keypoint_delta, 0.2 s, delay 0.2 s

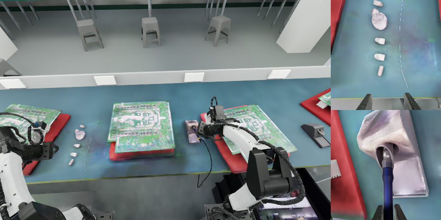R 182 734 444, -39 85 35, 86 47 -19, 12. L -490 616 291, -3 85 53, 100 0 5, 35. Camera 830, 0 77 64, 100 0 0

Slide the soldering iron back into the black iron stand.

R500504500511505498490494502 L500500500505500500496500500
